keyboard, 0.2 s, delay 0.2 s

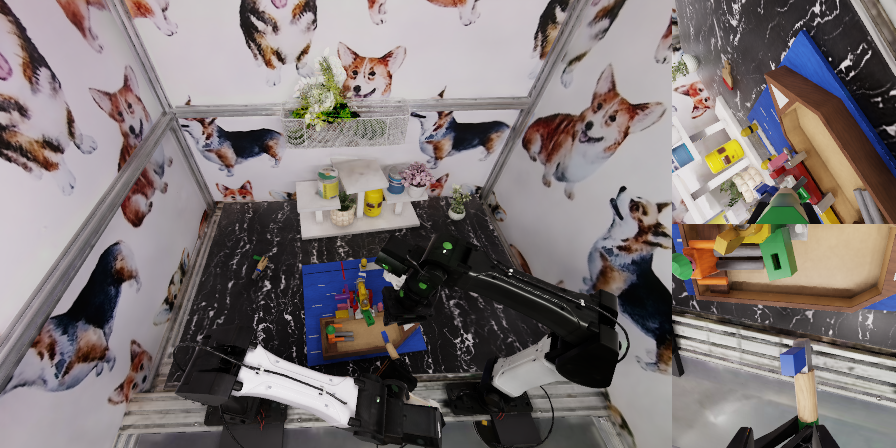R 122 644 274, -25 96 -10, 96 26 11, 28. L 130 709 195, 37 63 69, -49 76 -44, 17. Camera 863, -1 75 66, 100 2 0

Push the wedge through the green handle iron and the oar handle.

R> a4 f8 s3 i3 q2 l2 L> d1 f4 w8 i4 e1 j2 x17
